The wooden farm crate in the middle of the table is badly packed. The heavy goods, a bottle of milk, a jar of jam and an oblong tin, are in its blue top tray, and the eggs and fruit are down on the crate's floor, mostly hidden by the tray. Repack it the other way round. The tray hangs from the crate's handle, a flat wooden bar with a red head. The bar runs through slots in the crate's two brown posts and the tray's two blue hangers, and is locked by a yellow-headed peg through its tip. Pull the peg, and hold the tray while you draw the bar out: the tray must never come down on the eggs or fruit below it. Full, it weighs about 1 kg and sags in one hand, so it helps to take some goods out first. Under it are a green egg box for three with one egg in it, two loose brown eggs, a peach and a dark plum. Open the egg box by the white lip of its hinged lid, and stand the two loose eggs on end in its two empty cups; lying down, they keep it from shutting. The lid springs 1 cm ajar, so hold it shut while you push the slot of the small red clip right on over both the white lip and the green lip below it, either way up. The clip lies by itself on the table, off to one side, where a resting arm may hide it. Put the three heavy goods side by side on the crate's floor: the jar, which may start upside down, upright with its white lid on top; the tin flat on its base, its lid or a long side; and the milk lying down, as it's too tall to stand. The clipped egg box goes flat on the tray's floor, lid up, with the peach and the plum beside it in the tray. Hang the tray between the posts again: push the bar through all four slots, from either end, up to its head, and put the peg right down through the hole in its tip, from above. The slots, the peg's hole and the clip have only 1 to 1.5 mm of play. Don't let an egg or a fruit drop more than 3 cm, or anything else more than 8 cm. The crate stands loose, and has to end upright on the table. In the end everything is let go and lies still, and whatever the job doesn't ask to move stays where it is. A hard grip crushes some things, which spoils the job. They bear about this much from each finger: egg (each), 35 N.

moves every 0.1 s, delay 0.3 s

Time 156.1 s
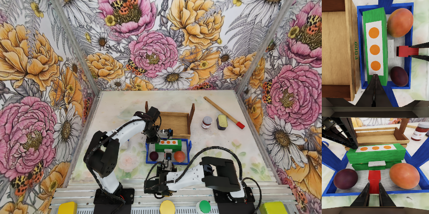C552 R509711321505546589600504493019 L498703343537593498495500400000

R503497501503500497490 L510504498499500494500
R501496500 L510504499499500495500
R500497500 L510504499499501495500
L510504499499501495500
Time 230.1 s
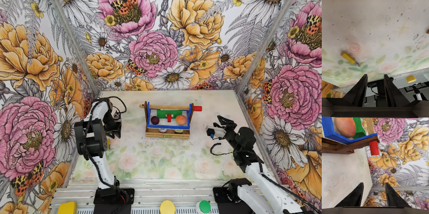C552 R576667360468518593519405524049 L433705350518595473598481500036

L472503498489486510500
L480499496491490508500
L485497495493494507500
L490495494494497505500
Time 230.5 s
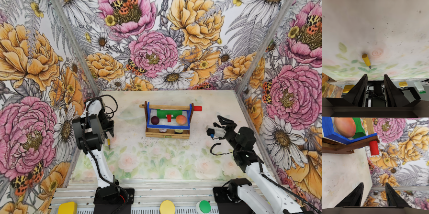C552 R576667360468518593519405524049 L422709353517593468597490522036

L493494494495499504500
L494494495496501503500
L495495494496501503500
L495495494496502503500
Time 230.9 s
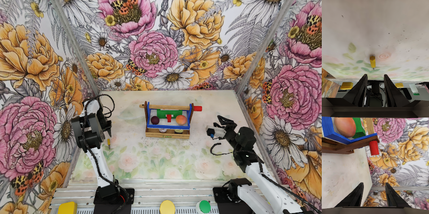C552 R576667360468518593518405524049 L418710354516592466595495532036

L495495494496502503500
L496495495497501503500
L497497497498501502500
L499498498
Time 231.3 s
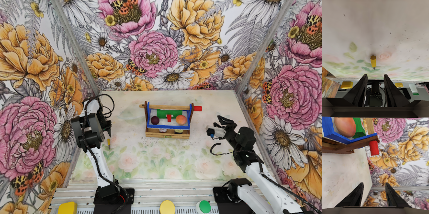C552 R576667360468518593518405524049 L418710353515592464595497532036

hold
hold
hold
hold
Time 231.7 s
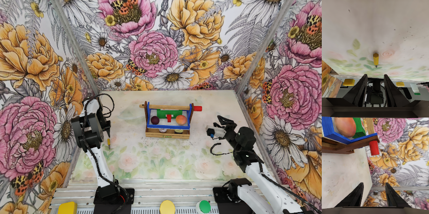C552 R576667360468518593518405524049 L417709352513592462595499532036

L500509501
L500517502
L500523502
L500527502
L500525503
L500523504
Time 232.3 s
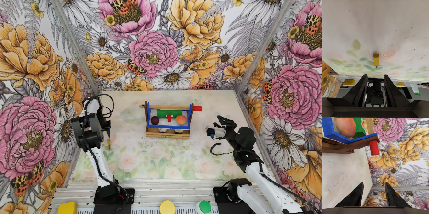C552 R576667360468518593518405524049 L417710352513591462595500532036

L500519503
L500517502
L500514502
L501512502501499500500
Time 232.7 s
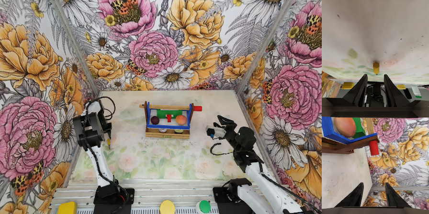C552 R576667360468518593518405524049 L417716352513591461595500532036

L501510500
L501508500
L501507499
L501507499
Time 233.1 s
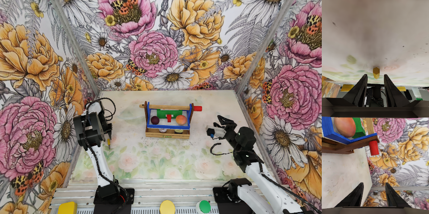C552 R576667360468518593518405524049 L416718353513591462595500532036

L501507499
L501505500
L501503501
hold
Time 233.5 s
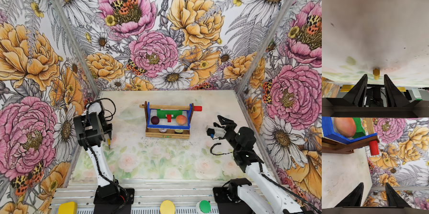C552 R576667360468518593518405524049 L416719353513591462595500532036

hold
hold
hold
hold
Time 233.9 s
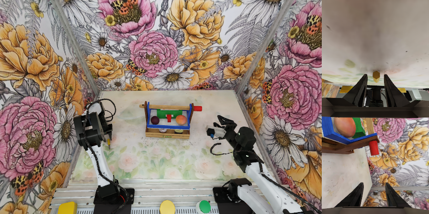C552 R576667360468518593518405524049 L416720353513592462595500532036

L501500499500500499464
L501500499500500499464
L501500500500500500484
L500499500500500500488
L500499500500500500488
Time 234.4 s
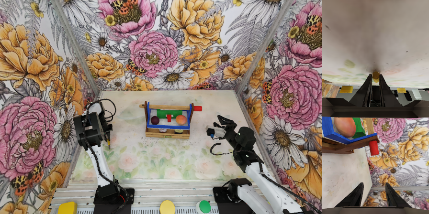C552 R576667360468518593518405524049 L416720353513592462595500532016

L500499500500500500488
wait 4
L500482500
L500465500
L505451503506503499490
L509442506513506499490
L516439508519509498490
L521440512523511497490
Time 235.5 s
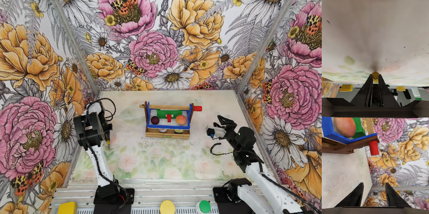C552 R576667360468518593518405524049 L417718353514591462595499532013

L527447515524513496490
L529454516523513495490
L529458518524513495490
L528458521526512496490
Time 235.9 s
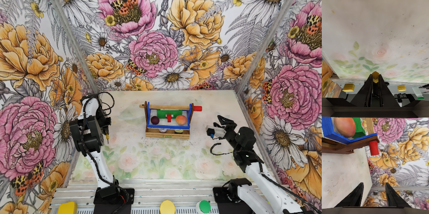C552 R576667360468518593518405524049 L420701356512597478596494526013

L528457522528512496490
L529455524530512496490
L529455525530512496490
L529456525531513496490
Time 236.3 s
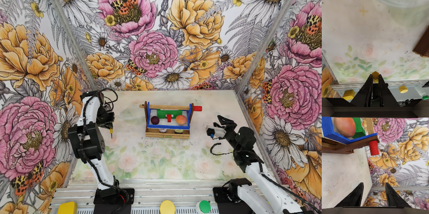C552 R576667360468518593518405524049 L427691359514599493598487515013

L529456526531513496490
L529456526532512496490
L528454527533512496490
L528453527534512496490
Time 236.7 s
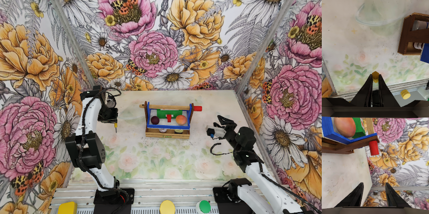C552 R576667360468518593518405524049 L436680363518597514598481502013

L528451528534512496490
L529449528535513497490
L529448528536513497490
L529447528537513496490
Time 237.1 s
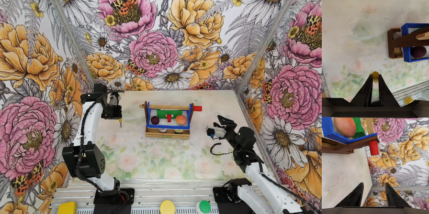C552 R576667360468518593518405524049 L444670367525590535597478486013

L528445527537513496490
L529442528538513496490
L531440527539513496490
L532439526539514496490
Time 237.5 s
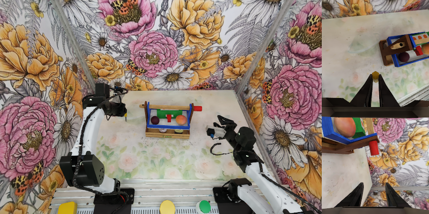C552 R576667360468517593518405524049 L452663371533579551594480472013

L534440525538514497490
L535441525536515498490
L534450523532513499490
L532457521527511499490
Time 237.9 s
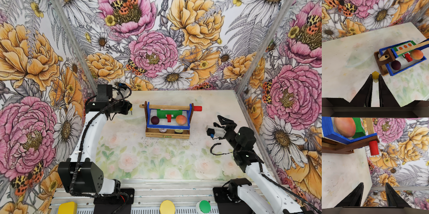C552 R576667360468517593518405524049 L459656375540567562590483460013

L526467519522508499490
L522473518518505499490
L516477516516503499490
L512477514515502499490
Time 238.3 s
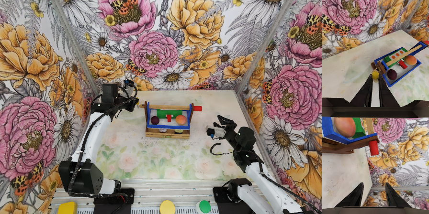C552 R576666360468517593518405524049 L470650380549553569584490447013

L506475512514500500490
L503474512514500499490
L503474511513500499490
L503474511513500499490
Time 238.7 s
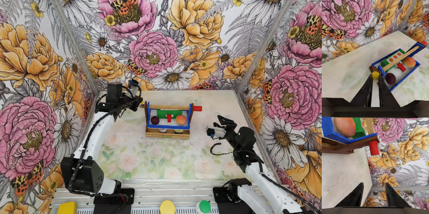C552 R576666360468517593518405524049 L474650382552551568582492443013

L503474511513500499490
L502476510512500499490
L502478508511500499490
L501482506509500499490
